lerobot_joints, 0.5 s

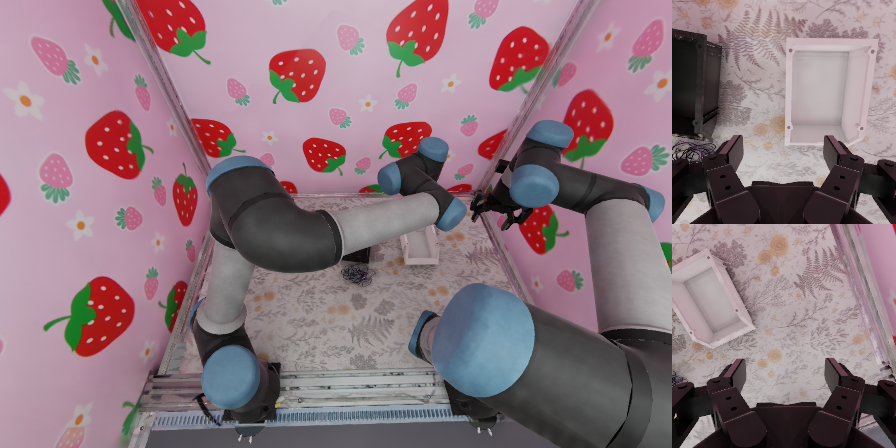R joints -211 -109 116 -96 -90 -6, 368 -374 291, 0 0 -100, -42 -91 0, 70. L joints -238 -64 81 -107 -90 -58, 460 -185 190, -1 0 -100, 0 -100 0, 70. Camera -119 74 895, 63 -1 -78, -2 -100 0
{"right_j1.pos": -211.5, "right_j2.pos": -109.5, "right_j3.pos": 115.7, "right_j4.pos": -96.5, "right_j5.pos": -90.0, "right_j6.pos": -6.3, "right_grip.pos": 83, "left_j1.pos": -238.4, "left_j2.pos": -63.8, "left_j3.pos": 81.5, "left_j4.pos": -107.4, "left_j5.pos": -90.3, "left_j6.pos": -58.3, "left_grip.pos": 83}

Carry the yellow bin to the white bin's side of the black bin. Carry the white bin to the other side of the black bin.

{"done": true}
